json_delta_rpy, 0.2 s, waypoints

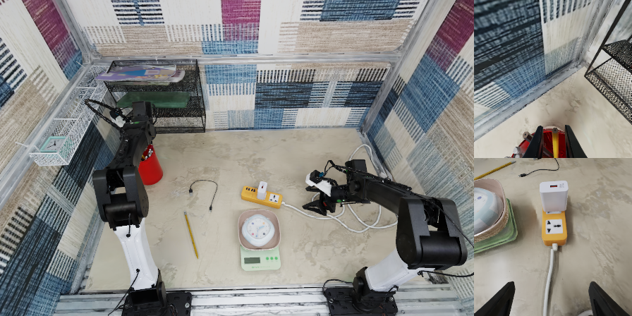R 311 -194 97, 25 76 -60, 94 -35 -4, 75. L 528 457 197, 47 62 -63, 81 -58 3, 21. Camera -140 62 875, 64 -1 -77, -3 -100 -1

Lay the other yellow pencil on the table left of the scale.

{"right": {"position": {"x": 0.1, "y": 0.0, "z": 0.3}, "rotation": {"roll": 0.0, "pitch": -0.1, "yaw": 0.0}, "grip": 0.83}, "left": {"position": {"x": 0.7, "y": -0.8, "z": -12.8}, "rotation": {"roll": -0.1, "pitch": 0.0, "yaw": -0.1}}}
